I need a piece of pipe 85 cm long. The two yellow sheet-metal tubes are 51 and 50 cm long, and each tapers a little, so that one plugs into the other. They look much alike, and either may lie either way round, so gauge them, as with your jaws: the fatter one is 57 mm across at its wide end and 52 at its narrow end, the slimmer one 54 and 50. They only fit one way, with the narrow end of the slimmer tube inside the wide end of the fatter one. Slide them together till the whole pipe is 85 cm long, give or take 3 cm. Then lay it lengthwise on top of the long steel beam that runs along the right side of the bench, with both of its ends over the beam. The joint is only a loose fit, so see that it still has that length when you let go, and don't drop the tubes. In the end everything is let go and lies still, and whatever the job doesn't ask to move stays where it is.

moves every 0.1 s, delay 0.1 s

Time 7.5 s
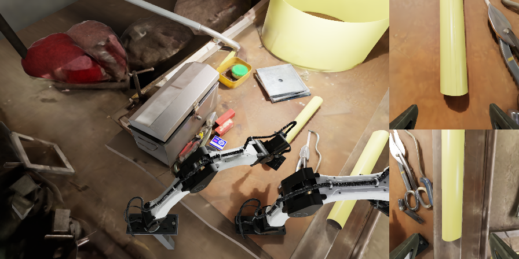C556 R639688304517596524575503434086 L579728364541580544572501430085

L505499502
L504498503
L503497503
L502497502
L501498501
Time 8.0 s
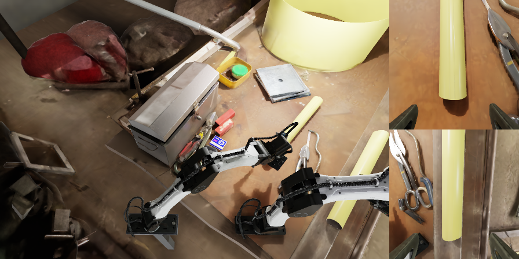C556 R639688304517596524575504434086 L581727364541578546573502432085

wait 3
R502508503 L502504502
R504516506499501500500 L504507505
R508529509 L507513509
R514536513 L509518512
R518527511499502495500 L507516512
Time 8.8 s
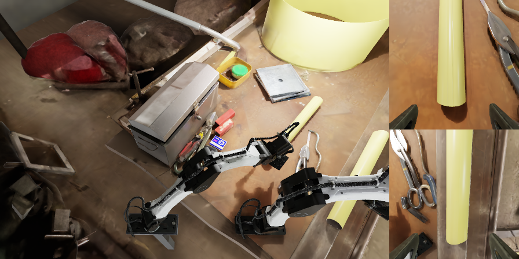C556 R637695306510596525575509435086 L583729365542578547573502432085

R522526510498502492500 L507516512
R525528510498503492500 L506516514
R522527509498503493500 L505512514
R523529508497503493500 L503516514
R524530507497503493500 L501517513
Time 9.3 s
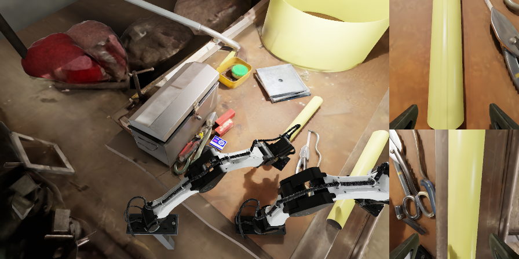C556 R640707311510596526575510435086 L587736368541578547573502432085

R522533506497502494500 L502517512
R520523503497502494500 L500512510
R519519501497502493500 L500510509
R518516501497502493500 L500507509
R515519501497502495500 L500507510
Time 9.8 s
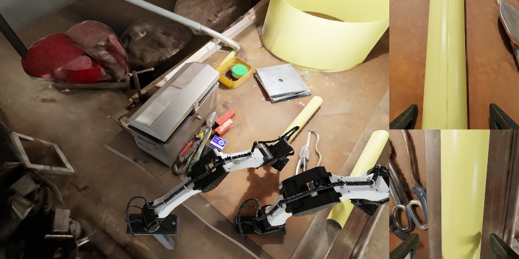C556 R643716313511596525575509434086 L588742369541578547574502432085

R514517501497502496500 L499509509
R513515500497502496500 L498509508
R512514500497502495500 L498508508
R511514499497501496500 L499507508
R511514499497501496500 L499507508
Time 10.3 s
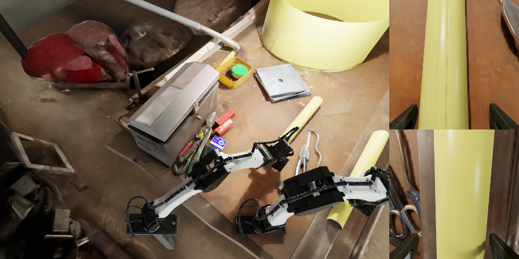C556 R644721314512596525575508434086 L589744370541578547574502433085

R511513499497501496500 L498507508
R509511499497501496491 L497505507499502501489
R509508499497501496491 L497504507499502501489
R509506499497501496495 L497503506499502501494
R509505498497501496500 L496504506
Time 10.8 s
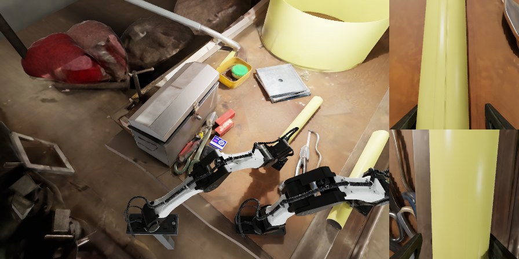C556 R645723314512596525575508434077 L590745371541578547574502433074

R508505498497501497500 L496504506
R507506498497501497500 L496504504
R506505498497501497491 L498504502499502501490
R504503499498501498491 L500502498499502501489
R504501499499501499495 L500502496499501501494
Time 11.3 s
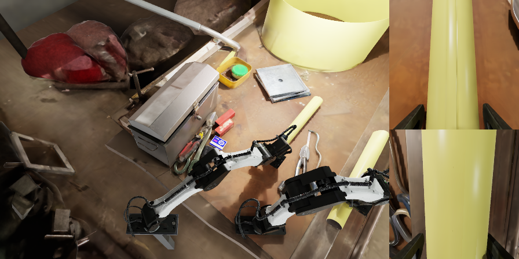C556 R646725314515596523575505434071 L589745373541578547573502432067

R503500499 L500502497
L500501497
L500501498
R500498500500500499460 L499501498500500501479
R500498500500500500460 L499501497500500501479
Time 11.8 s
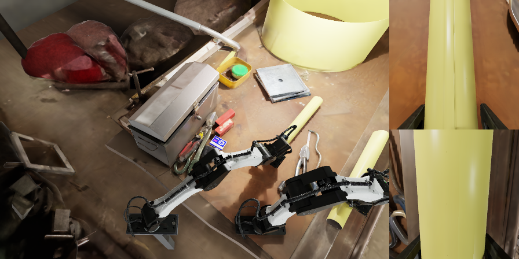C556 R647725314515596522574504433060 L589746373542578546573502431059

R500498500500500500460 L499501497500500501489
R499499500500500500460 L498502498500500501494
R499499500500500500460 L497502500500500501494
L497502500499500501494
L498502499499500501504
L498502498
L498502498
L498502499
L498502499
L498501498
L498502498
L498502499
L498501499
L498502499
L499501498
hold
R499499500500500500506 L492499494
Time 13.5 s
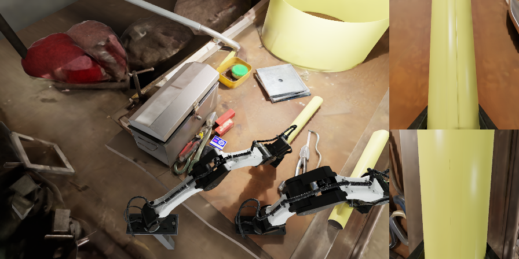C556 R647725314516596522574503433051 L589745373542578546573502431049

L484498490500501500500
R500499500500500500514 L472497483
L465496478500502500500
R500499500500500500496 L472495481
R500499500500500500492 L473495480501503499500
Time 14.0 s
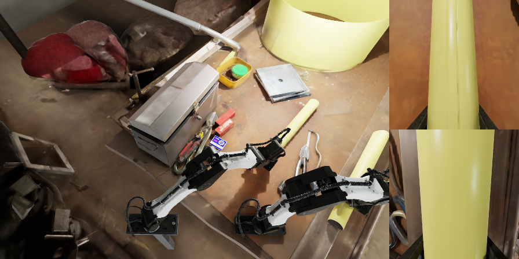C556 R647725314516596522574503433059 L578745367541579545572502431049

L473495479501503498500
L475494480502503498500
R501499500500500499506 L475494478502504498500
R501499500501500499506 L473494477502504498500
L477494479502504498500
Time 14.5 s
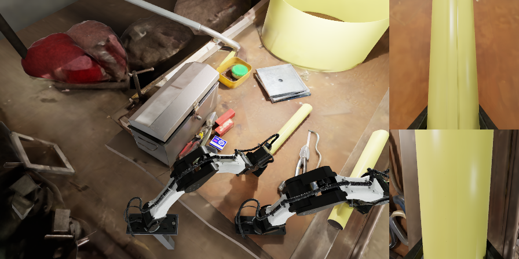C556 R647725314516596522574503433058 L567746361541579545571502430049

R500499500500500500511 L476494478502504498500
R499499500500500500511 L474495476502504498500
R500499500500500500505 L476495478501504498500
R500499500500500500514 L475495478502504498500
R500499500500500500514 L473497477501504498500
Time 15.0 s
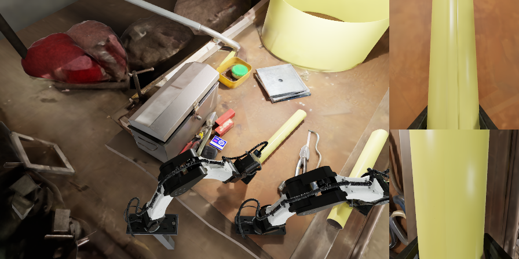C556 R647725314516596522574503433073 L554746353542580544570503428049

R501499500500500500508 L476497478502503498500
R502492502501500499500 L477497479502503498500
R504485504 L477499479501503498500
R508472508502500498500 L479500481501503498500
R511462511503500497500 L483500484501503499500
